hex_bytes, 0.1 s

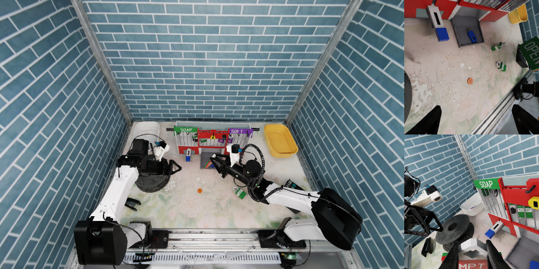R 62 657 414, -80 2 60, 56 39 73, 32. L -128 700 382, 68 67 29, 73 -61 -29, 86. Camera 893, 1 77 64, 100 -1 0

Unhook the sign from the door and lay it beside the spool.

7FC7BC7D58DB7FE840FFF81284F83C7617D789B13C
